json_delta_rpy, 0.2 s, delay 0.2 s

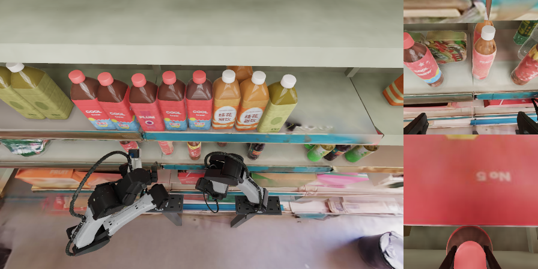R 186 -33 233, 75 -1 -66, -1 100 -2, 28. L 106 270 560, 84 -3 -54, -2 -100 2, 93. Camera -185 31 1297, 51 1 -86, 2 -100 0

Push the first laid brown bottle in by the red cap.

{"right": {"position": {"x": -0.7, "y": -0.5, "z": -0.6}, "rotation": {"roll": 0.0, "pitch": 0.1, "yaw": 0.3}, "grip": 0.60}}
